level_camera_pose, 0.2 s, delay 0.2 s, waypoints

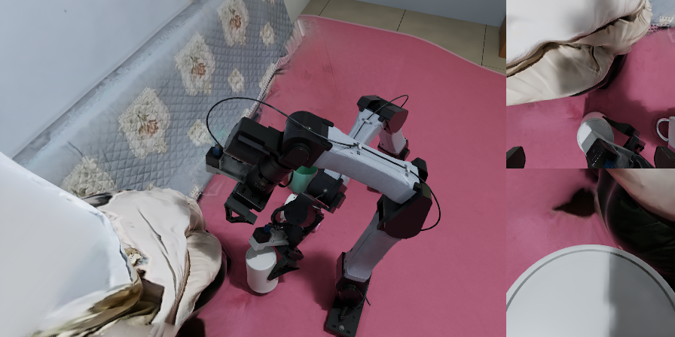R 28 928 546, -66 62 -42, -51 5 86, 76. L -24 690 556, -43 89 17, 38 0 93, 92. Camera 1047, 0 73 69, 100 0 0
R507732387434562458449505586076 L494673389457589517538500593092

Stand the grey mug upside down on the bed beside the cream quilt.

R505734385432560459448501586035 L494672389
